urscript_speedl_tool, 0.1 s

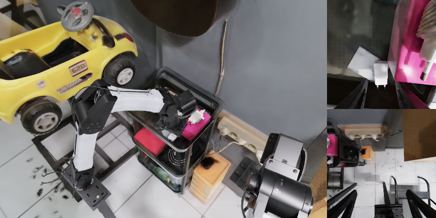R 244 562 200, 33 88 34, 72 -1 -69, 95. L 42 810 530, 14 97 20, 84 -1 -54, 55. Camera 862, 0 78 62, 100 0 0

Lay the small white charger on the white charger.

speedl(in_tool([0.000, 0.000, 0.000, 0.00, 0.00, 0.00]), a=5) # right
rq_move(0) # right
speedl(in_tool([-0.029, -0.012, 0.041, 0.06, -0.09, 0.01]), a=5) # left
rq_move(109) # left
